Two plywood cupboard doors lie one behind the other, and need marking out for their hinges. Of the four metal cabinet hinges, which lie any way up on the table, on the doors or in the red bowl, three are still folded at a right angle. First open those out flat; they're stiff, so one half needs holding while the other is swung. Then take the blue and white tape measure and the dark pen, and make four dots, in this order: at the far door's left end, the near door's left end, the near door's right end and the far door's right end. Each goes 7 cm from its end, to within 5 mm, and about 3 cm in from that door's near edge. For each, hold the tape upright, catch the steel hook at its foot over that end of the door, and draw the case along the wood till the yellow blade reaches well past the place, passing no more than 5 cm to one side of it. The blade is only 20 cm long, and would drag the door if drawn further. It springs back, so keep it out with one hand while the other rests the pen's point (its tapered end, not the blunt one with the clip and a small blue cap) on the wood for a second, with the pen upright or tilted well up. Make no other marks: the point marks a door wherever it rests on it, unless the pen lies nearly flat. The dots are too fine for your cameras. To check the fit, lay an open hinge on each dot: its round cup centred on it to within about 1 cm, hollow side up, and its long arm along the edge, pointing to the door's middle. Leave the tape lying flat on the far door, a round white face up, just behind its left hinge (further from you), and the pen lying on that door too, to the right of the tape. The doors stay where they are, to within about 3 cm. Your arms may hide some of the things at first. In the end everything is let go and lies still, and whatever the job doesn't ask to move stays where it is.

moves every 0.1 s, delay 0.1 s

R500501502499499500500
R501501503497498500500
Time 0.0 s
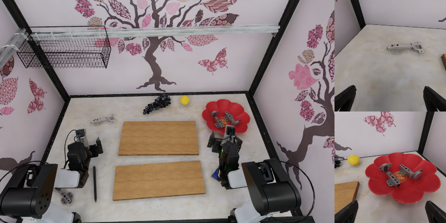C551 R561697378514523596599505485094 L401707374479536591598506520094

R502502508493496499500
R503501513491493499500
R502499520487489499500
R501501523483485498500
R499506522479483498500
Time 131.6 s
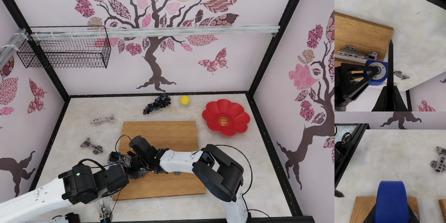C551 R441701331416553493492502600030 L440686311487592536405499469008

R500498485 L492494492
R500498487 L492494493500501500493
R500498490 L492494494
R501499491 L492493493
R501499490 L493493493501501500493
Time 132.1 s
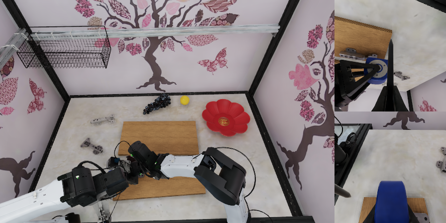C551 R441701326415553493492501600030 L439686309488592536404499471008

R501500488 L493494493
R501499490 L492494494
R500498493 L492494495
R501498496 L492493496
R501499497 L492493497
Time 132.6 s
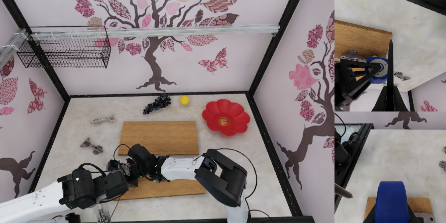C551 R441702324415553493493502600030 L440686308488592536404498473008

R501499497 L492493497
R501499497 L492493497
R500499497 L493494498
R499498498 L496495499
L499496500
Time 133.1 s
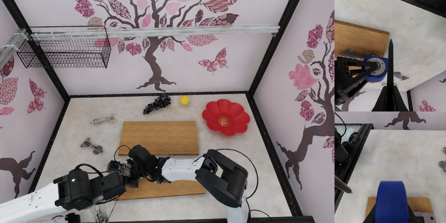C551 R442701323415552494493500600030 L438685307488592536404498472008

L501497501
L502497502
L502497502
L502498502
L502499502
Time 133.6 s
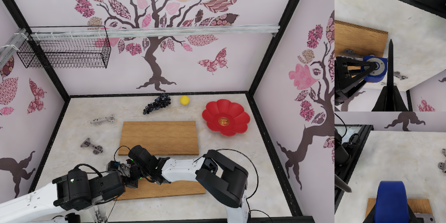C551 R442701323415552494493500600030 L438685307488592536404498472008

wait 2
R501505500
R500509499
R500517499500499500490
R499525499
R498531499
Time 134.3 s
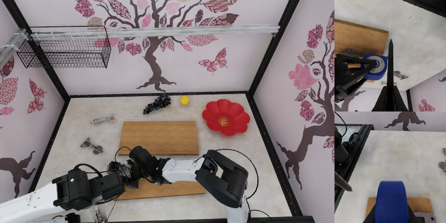C551 R442702323414551495493499600030 L438685307488592536404498472008

R498537499
R499535498
R499528499
R498519499
R498515499
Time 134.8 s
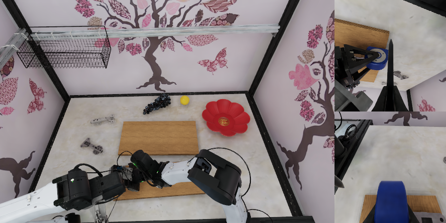C551 R442709323414551495493499600030 L438685307488592537404499472008

R499516499 L503500502
R501517498499498498490 L506500505499498500493
R503518498498498497490 L511500509500496500493
R506519498498498497490 L514500512500493499493
R514517498498499497490 L519501515500491499493
